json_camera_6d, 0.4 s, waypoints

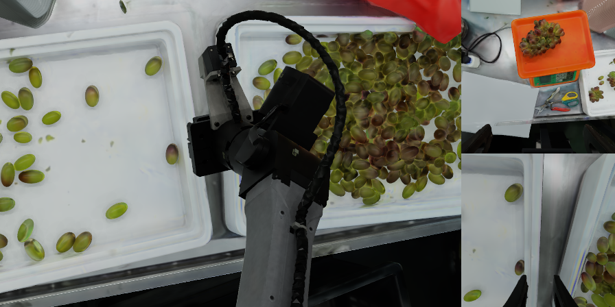R -29 -32 1030, -37 -22 90, 92 -21 33, 29. L -534 104 504, -35 -49 80, 93 -5 37, 93. Camera 1054, 39 2 -92
{"right": {"position": [-0.029, -0.032, 1.030], "rotation": [-0.118, -0.954, -0.276, 0.922, -0.208, 0.326], "gripper": 0.029}, "left": {"position": [-0.534, 0.104, 0.504], "rotation": [0.138, -0.872, -0.469, 0.928, -0.051, 0.368], "gripper": 0.093}}

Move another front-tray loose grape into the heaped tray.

{"right": {"position": [-0.130, -0.040, 0.986], "rotation": [0.030, -0.908, -0.418, 0.920, -0.138, 0.366], "gripper": 0.030}, "left": {"position": [-0.534, 0.104, 0.504], "rotation": [0.138, -0.872, -0.469, 0.928, -0.051, 0.368], "gripper": 0.093}}
